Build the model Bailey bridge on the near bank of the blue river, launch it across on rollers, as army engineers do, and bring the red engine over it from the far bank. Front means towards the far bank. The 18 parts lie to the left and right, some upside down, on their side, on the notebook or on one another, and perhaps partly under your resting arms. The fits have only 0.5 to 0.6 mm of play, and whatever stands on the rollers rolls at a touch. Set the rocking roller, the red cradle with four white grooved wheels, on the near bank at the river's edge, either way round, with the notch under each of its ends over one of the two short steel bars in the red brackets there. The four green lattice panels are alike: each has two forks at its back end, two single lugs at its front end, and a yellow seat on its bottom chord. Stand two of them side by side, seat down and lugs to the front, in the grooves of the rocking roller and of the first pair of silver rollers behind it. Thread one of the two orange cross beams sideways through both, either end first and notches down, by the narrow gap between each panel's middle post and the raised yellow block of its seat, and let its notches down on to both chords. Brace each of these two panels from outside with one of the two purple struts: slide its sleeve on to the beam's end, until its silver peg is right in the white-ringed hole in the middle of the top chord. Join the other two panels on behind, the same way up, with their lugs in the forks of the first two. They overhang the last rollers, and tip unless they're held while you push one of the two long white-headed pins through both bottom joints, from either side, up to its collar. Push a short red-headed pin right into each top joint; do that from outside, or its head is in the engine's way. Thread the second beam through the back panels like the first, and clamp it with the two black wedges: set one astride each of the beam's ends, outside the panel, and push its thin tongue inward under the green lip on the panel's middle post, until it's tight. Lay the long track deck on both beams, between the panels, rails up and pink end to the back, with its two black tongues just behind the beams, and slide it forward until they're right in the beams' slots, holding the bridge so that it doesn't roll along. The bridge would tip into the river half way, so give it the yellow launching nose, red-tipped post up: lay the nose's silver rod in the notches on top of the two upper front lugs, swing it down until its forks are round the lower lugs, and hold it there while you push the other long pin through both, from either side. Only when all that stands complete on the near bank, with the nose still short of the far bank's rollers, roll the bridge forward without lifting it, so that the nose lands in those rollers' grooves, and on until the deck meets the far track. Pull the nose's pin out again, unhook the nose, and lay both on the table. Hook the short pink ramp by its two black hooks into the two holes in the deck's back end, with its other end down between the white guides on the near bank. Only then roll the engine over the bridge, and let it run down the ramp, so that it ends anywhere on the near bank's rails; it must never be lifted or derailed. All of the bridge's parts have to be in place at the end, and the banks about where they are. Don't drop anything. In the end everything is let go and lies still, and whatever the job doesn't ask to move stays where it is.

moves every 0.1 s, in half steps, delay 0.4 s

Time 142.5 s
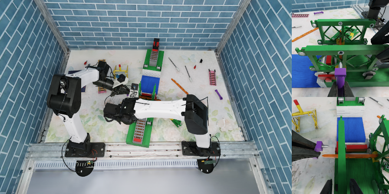C560 R493682348513563576599501483026 L485689363591538483482500402009

hold
hold
hold
hold
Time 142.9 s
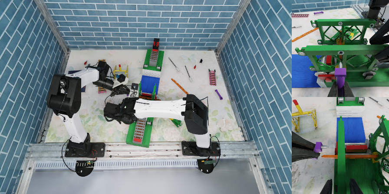C560 R493683348513563576598501483026 L485689363591538483482500402009

R500498500498500501474
R500498500498500501474
R500498500498500501489
R500498497498500501489
R500498497498500501489
